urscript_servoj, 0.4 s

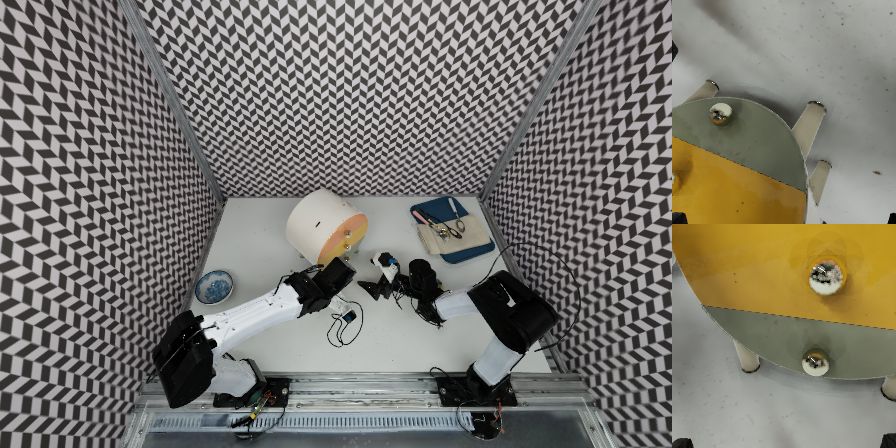R joints 30 99 28 54 -28 -7, 318 -29 95, 49 83 -27, 86 -52 -2, 89. L joints -51 79 56 -36 -25 99, 267 94 135, 61 -9 -78, -46 77 -44, 89. Camera -115 65 882, 63 1 -78, 0 -100 -1
servoj([0.5280, 1.7322, 0.4947, 0.9433, -0.4856, -0.1223]) # right
rq_move(4) # right
servoj([-0.8867, 1.3772, 0.9708, -0.6315, -0.4428, 1.7275]) # left
rq_move(1) # left

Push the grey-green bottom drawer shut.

servoj([0.5216, 1.6837, 0.4681, 0.9340, -0.4822, -0.1286]) # right
rq_move(1) # right
servoj([-0.8905, 1.3937, 0.9725, -0.6239, -0.4514, 1.7330]) # left
rq_move(0) # left
